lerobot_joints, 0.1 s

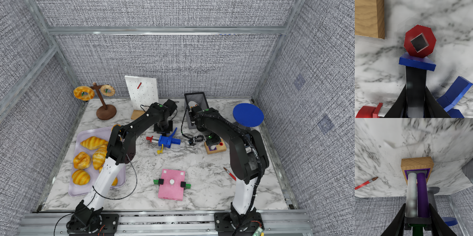R joints 23 108 83 -66 29 -77, 352 -243 102, 17 -45 -88, 98 19 9, 41. L joints -33 150 135 -66 -6 -32, 460 24 17, 18 0 -98, -1 -100 0, 25. Camera -128 -44 878, 63 -1 -78, -1 -100 0
{"right_j1.pos": 22.8, "right_j2.pos": 108.0, "right_j3.pos": 83.2, "right_j4.pos": -65.6, "right_j5.pos": 28.6, "right_j6.pos": -76.6, "right_grip.pos": 44, "left_j1.pos": -32.7, "left_j2.pos": 150.0, "left_j3.pos": 135.3, "left_j4.pos": -66.4, "left_j5.pos": -5.6, "left_j6.pos": -31.8, "left_grip.pos": 27}

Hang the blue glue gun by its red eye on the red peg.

{"right_j1.pos": 23.3, "right_j2.pos": 110.8, "right_j3.pos": 85.9, "right_j4.pos": -68.1, "right_j5.pos": 29.6, "right_j6.pos": -75.0, "right_grip.pos": 0, "left_j1.pos": -32.6, "left_j2.pos": 150.2, "left_j3.pos": 135.3, "left_j4.pos": -64.9, "left_j5.pos": -6.3, "left_j6.pos": -30.6, "left_grip.pos": 0}
